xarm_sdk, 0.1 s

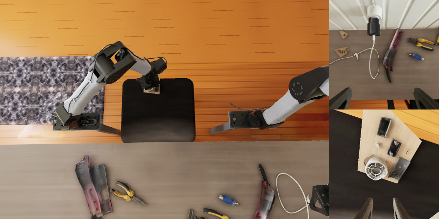R -228 -75 -207, 6 3 -100, -29 96 1, 31. L 276 442 305, 48 -1 -88, -2 -100 0, 92. Camera 111 -2 841, -19 0 -98, 1 100 0
right.set_servo_cartesian([-227.6, -75.0, -206.7, 179.2, 4.1, -163.4])
right.set_gripper_position(284)
left.set_servo_cartesian([276.0, 441.8, 304.5, -180.0, -28.6, -1.0])
left.set_gripper_position(850)

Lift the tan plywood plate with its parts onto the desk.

right.set_servo_cartesian([-264.5, -72.7, -201.8, 165.2, 13.4, -162.5])
right.set_gripper_position(279)
left.set_servo_cartesian([275.9, 441.7, 304.6, -180.0, -28.6, -1.0])
